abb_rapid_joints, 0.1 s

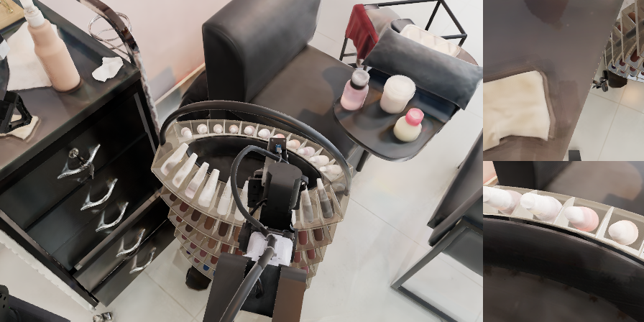R joints 7 99 43 26 -8 -5, 449 -148 781, 83 26 -49, 30 -95 0, 33. L joints 13 78 99 -85 5 11, 278 280 996, 45 1 -89, 2 -100 0, 92. Camera 6 -242 1522, 51 19 -84, 35 -94 0
T_ROB_R: MoveAbsJ [6.9,99.3,42.6,26.1,-8.4,-5.2], vmax, fine, tool0;
T_ROB_R: g_MoveTo 33.4;
T_ROB_L: MoveAbsJ [12.9,78.4,98.9,-84.5,5.5,10.9], vmax, fine, tool0;
T_ROB_L: g_MoveTo 91.8;

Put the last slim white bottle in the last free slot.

T_ROB_R: MoveAbsJ [7.0,99.3,43.0,25.4,-8.6,-4.8], vmax, fine, tool0;
T_ROB_R: g_MoveTo 28.2;
